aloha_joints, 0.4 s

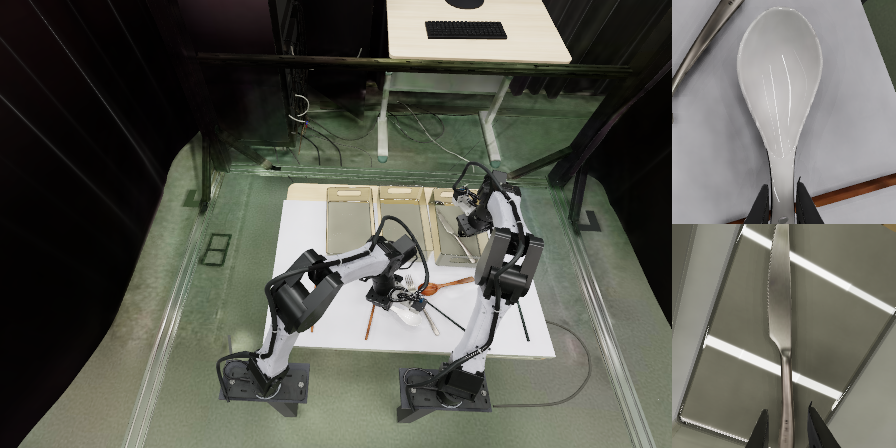R joints -15 126 105 -60 -6 -37, 454 -332 62, 18 8 -98, 39 -92 0, 24. L joints -49 115 82 -55 17 70, 215 -84 40, -19 -21 -96, -87 48 7, 16. Camera -154 48 981, 56 2 -83, 4 -100 0
[-0.850, 2.009, 1.423, -0.960, 0.296, 1.221, 0.17, -0.267, 2.207, 1.838, -1.049, -0.110, -0.653, 0.27]

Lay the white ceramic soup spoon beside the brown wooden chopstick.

[-0.849, 1.970, 1.444, -0.970, 0.294, 1.222, 0.00, -0.302, 2.068, 1.732, -1.056, -0.091, -0.573, 0.27]
